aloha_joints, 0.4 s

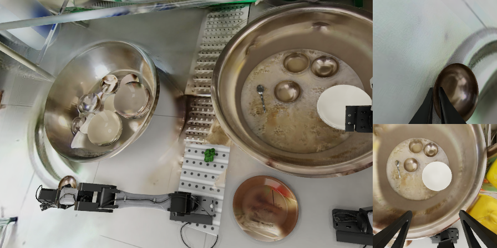R joints 16 77 99 -83 9 14, 279 -254 309, 47 -1 -88, -1 -100 0, 92. L joints 93 146 118 -23 3 -32, -22 945 17, 2 62 -78, 84 42 36, 12. Camera 0 8 1059, 30 31 -90, 10 -95 -30
[1.618, 2.546, 2.056, -0.395, 0.056, -0.559, 0.13, 0.277, 1.352, 1.722, -1.455, 0.149, 0.252, 1.00]

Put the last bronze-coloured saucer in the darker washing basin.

[1.619, 2.537, 2.074, -0.438, 0.060, -0.558, 0.00, 0.277, 1.352, 1.722, -1.455, 0.149, 0.252, 1.00]
